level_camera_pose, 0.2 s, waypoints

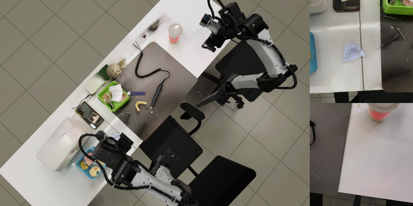R 262 841 431, -38 89 23, 55 2 83, 91. L -176 848 -69, -29 91 30, 70 -1 72, 87. Camera 1133, 0 99 14, 100 0 0
R566710358462589523555502583091 L456712233471591530570499572087

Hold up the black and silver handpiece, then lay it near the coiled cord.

R559713352451586517539504592087 L460715236470588536576499565085
